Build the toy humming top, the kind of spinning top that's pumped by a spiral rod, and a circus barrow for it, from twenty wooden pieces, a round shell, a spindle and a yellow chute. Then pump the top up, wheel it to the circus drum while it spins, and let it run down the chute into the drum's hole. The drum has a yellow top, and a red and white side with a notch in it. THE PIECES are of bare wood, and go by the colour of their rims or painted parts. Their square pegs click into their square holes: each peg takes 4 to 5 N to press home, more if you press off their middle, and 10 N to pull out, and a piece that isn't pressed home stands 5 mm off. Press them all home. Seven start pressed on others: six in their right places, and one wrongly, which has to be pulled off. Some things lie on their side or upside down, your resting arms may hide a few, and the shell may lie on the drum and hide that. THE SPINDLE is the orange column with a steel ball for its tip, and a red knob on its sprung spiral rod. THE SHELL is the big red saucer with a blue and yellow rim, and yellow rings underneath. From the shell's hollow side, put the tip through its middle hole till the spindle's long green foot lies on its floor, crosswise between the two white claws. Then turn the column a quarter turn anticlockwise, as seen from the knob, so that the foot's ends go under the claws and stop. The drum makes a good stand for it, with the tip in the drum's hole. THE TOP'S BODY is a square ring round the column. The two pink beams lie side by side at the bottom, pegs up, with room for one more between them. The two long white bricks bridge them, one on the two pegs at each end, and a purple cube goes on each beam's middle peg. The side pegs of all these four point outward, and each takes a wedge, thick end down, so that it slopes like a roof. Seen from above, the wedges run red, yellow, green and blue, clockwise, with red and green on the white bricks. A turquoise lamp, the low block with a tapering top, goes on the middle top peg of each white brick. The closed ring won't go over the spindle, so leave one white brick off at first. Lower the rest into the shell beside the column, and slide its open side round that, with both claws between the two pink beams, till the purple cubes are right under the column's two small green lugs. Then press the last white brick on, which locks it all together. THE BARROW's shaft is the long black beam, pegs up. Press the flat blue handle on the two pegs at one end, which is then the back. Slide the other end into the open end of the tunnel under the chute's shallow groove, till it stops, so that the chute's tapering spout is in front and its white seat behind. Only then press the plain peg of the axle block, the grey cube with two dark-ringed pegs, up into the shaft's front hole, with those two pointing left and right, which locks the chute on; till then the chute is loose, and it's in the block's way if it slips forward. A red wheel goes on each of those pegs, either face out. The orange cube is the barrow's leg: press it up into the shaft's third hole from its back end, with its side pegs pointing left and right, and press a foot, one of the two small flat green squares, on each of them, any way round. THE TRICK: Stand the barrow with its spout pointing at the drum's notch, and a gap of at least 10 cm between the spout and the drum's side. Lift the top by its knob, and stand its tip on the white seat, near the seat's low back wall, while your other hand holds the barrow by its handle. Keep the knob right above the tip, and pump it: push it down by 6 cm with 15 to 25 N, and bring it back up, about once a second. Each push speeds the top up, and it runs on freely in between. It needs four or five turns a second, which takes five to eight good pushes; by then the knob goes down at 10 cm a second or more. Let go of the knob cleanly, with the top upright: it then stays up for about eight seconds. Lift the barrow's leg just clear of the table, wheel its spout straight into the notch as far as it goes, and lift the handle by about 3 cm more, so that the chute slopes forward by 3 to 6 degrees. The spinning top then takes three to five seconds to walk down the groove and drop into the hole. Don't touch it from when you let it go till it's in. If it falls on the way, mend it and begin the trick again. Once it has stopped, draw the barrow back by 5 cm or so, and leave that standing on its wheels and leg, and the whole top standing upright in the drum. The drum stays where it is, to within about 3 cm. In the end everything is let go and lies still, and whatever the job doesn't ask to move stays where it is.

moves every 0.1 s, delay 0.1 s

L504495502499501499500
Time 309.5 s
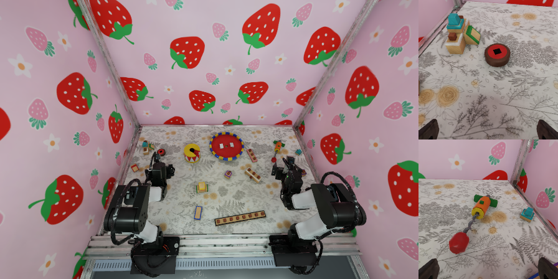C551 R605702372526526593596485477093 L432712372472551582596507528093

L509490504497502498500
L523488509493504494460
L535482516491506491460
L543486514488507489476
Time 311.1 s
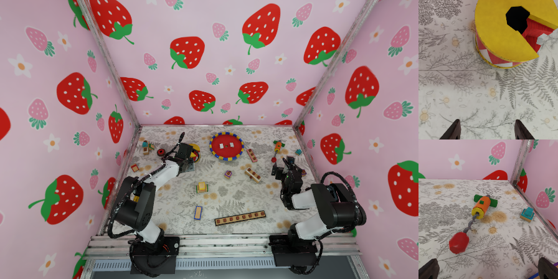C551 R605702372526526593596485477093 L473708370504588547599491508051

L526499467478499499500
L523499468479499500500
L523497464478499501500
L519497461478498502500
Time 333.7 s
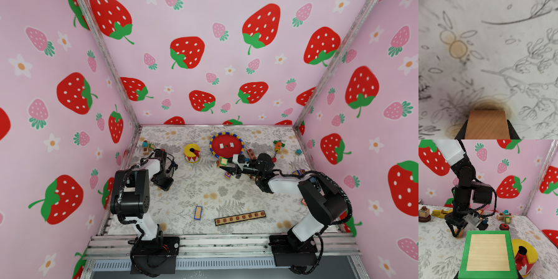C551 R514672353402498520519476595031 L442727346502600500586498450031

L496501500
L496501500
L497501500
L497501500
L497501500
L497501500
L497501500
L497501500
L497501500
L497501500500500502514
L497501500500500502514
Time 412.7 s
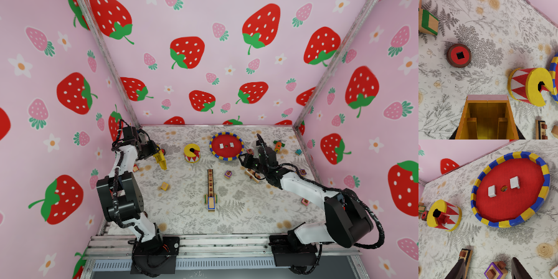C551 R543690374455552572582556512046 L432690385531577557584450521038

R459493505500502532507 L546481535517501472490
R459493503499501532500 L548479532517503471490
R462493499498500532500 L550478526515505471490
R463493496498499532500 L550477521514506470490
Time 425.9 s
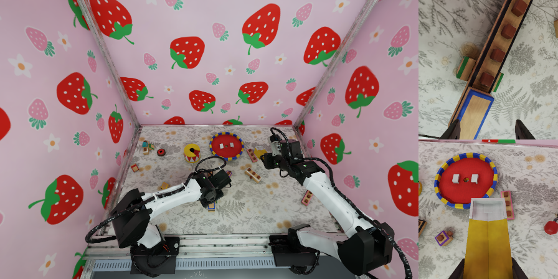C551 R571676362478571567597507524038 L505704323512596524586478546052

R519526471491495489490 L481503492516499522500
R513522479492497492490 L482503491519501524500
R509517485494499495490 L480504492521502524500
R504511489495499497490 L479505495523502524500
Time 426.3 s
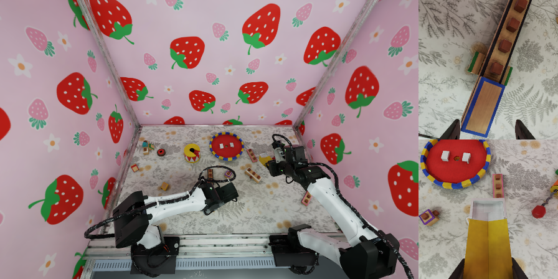C551 R574680357482575564596500528038 L504704318500593537591485538052

R503509491496500499490 L478504497525503524500
R503509491496500499490 L481500498527504522500
R503508492496501499490 L484496500529505520500
R503507493497501499490 L487492501530507517500
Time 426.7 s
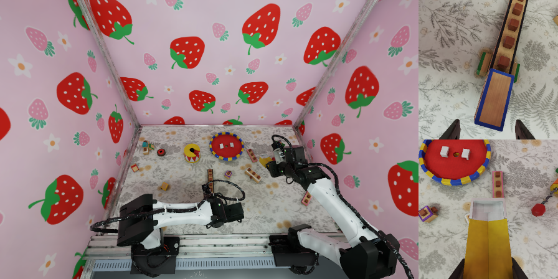C551 R575681357482576563596499529038 L503705314492585552595491529052

R502505495 L489490501530508516500
R501503497 L492488501531510514500
L496487501531511512500
L498488500532512511500
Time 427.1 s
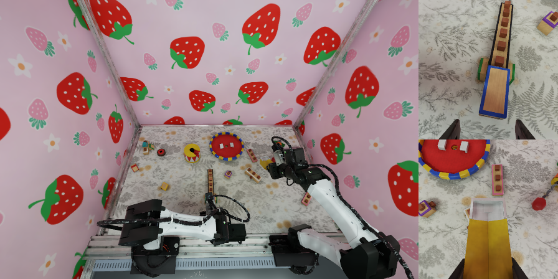C551 R575682355483577561596499528038 L503703310493569572599495515052

L501488499532513509500
L501501506527510507500
L500510512521507506500
L501515516516505504500
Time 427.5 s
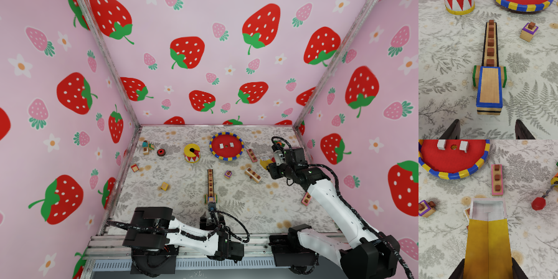C551 R576682355483577561596499528038 L504705308498555583600499503052

L503512518513503503500
L503507520511503502500
L502504519510502503500
L501502517509502504500
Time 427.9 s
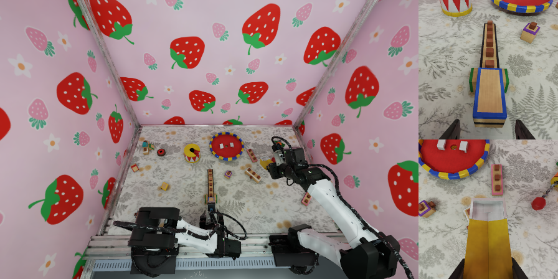C551 R576682355483577561596499528038 L504711312500551586600498502052

L501500515509502504500
L500498512509502504500
L498498512509502505500
L497497512509501505500
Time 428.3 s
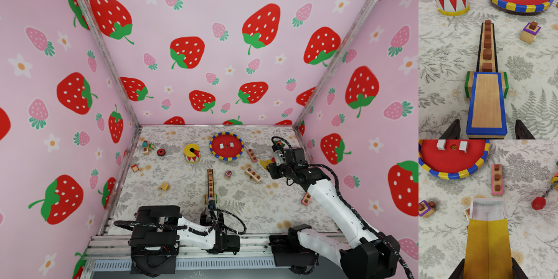C551 R576682355483577561596499528038 L504712315501551586600497500052

L496497514509500505500
L496496513509500505500
L496495510509500505500
L496494508509501505500
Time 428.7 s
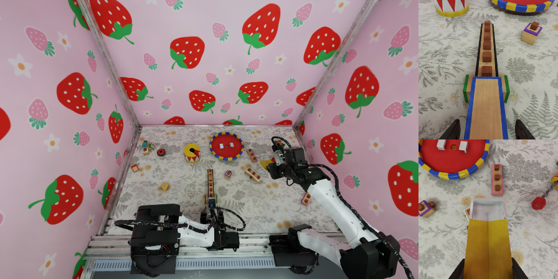C551 R576682355483577561596499528038 L505713317501551586600497500052

L495494507509500505500
L494494506509500505500
L495493506508500504500
L495494506508500504500
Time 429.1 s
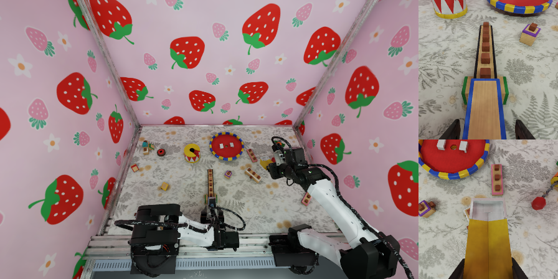C551 R576682355483577561596499528038 L505713317501549587600498500052

L495496504506500504500
L497498503504499503500
L498499502
hold
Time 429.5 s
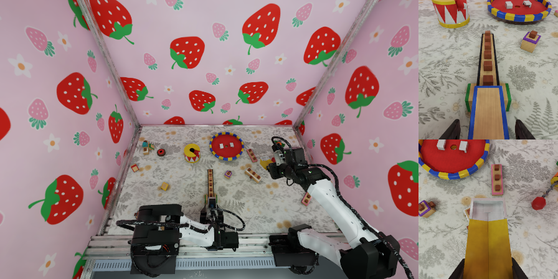C551 R576682355483577561596499528038 L504712318500544590600501500052

hold
hold
hold
hold
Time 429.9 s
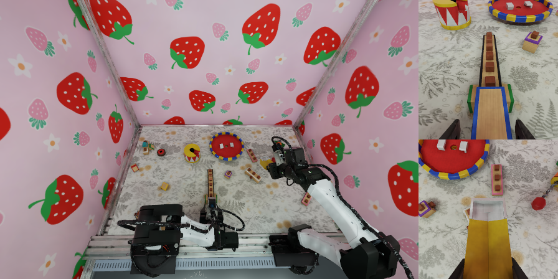C551 R576682355483577561596499528038 L503712319499544590600502500052

L502500499
L502500499
L503502503
L503504507
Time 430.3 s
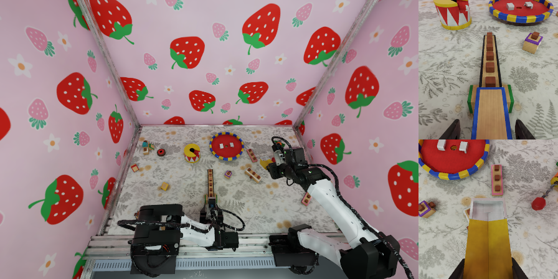C551 R576682355483577561596499528038 L503712319499544590600502500052

L503506511499500498500
L503507512
L502510512
L502511511499503501500
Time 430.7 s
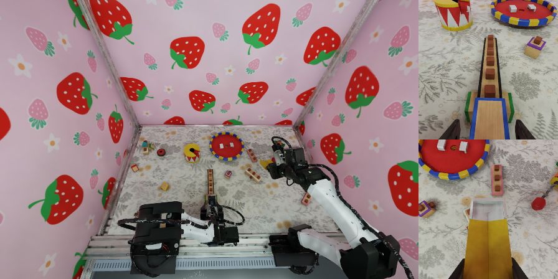C551 R576682355483577561596499528038 L503712323497543590600500503052

L503510510499503501500
L503510509499503501500
L503510507499503501500
L502511506498503501500
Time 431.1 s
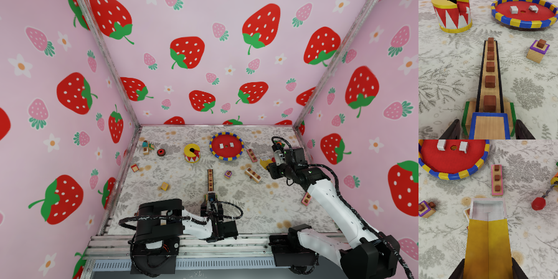C551 R576682355483577561596499528038 L504714327497543590600500503052

L502511506498503500500
L502509503498503500500
L502509502498503500500
L503509502497503500500
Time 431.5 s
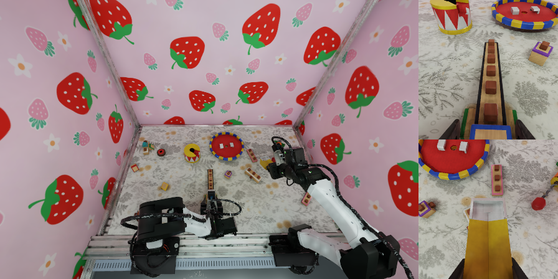C551 R576682355483577561596499528038 L504714329498542591600500503052

L502510501497503500500
L501509499497503500500
L501509497497503500500
L501509497497503501500
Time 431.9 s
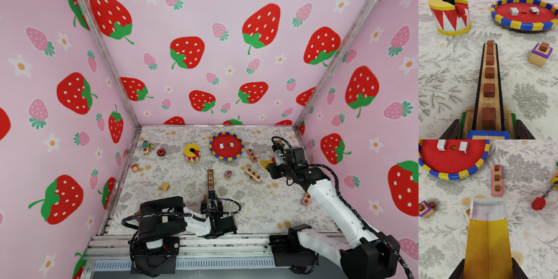C551 R576682355483577561596499528038 L504715330498541591600500503052

L501509497497503501500
L501508497497503501500
L501507497497502500500
L502504498
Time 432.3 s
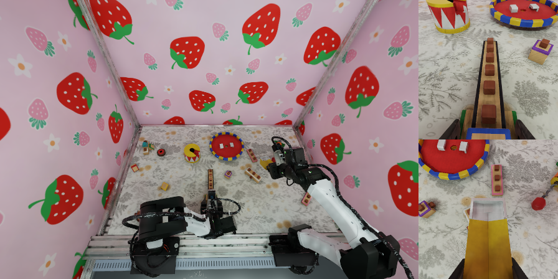C551 R576682355483577561596499528038 L504716330498543590600500501052

L502502499
hold
hold
hold
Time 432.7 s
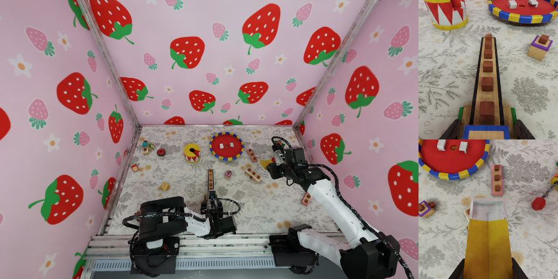C551 R576682355483577561596499528038 L504717329499544590600500501052

hold
L500500500500500500460
L500500500500500500460
R499502500498495499490 L499500500500500501460
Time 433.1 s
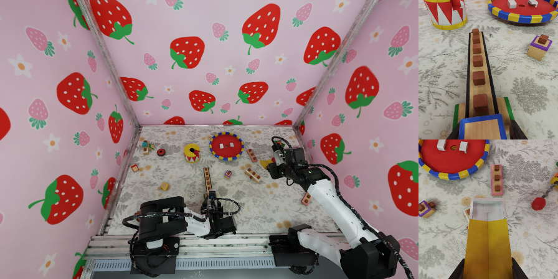C551 R576682355483577561596499528038 L504717329500545589600500500031

R499504500497491498490 L499499500501500500469
R498506500496484497490 L499492500501500500469
R496507499494479496490 L499485500501500500469
R493504498495474497490 L504472502
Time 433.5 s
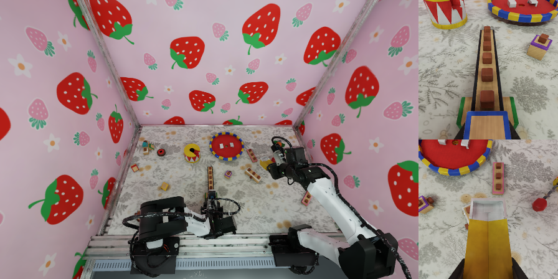C551 R577685355480580557593497536038 L504717329499545589600501500031

R491501498496471498490 L510459504
R490498497498472499490 L516448508500500500490
R490498496498474500490 L517444510499501502490
R490497495498476501490 L511446511497501506490
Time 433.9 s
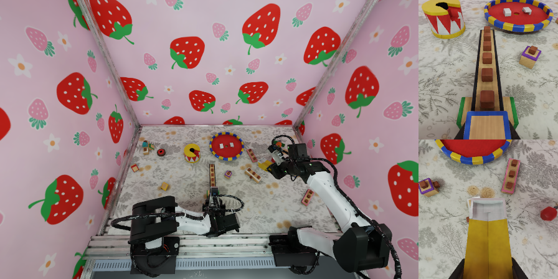C551 R576686356471582549582496557038 L508706330500546589600500500031

R491496495498481502490 L503461507497501507490
R491496495499480503490 L500462509493504510490
R491496495500478504490 L498459511489506513490
R492496495499480504490 L499460511490505511490
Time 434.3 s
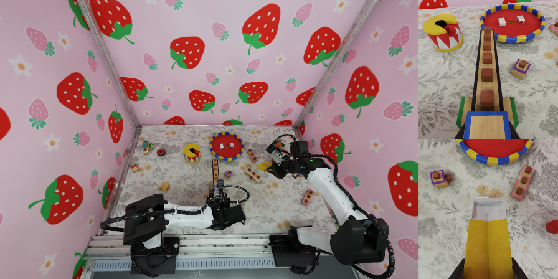C551 R575686356463582544572495570038 L510696333497552585599510497031

R492494496501478506490 L499458511489508511490
R490492495502475507490 L496465510486511513490
R491490496505473509490 L493468512483513515490
R490489496506472511490 L494466512482515513490
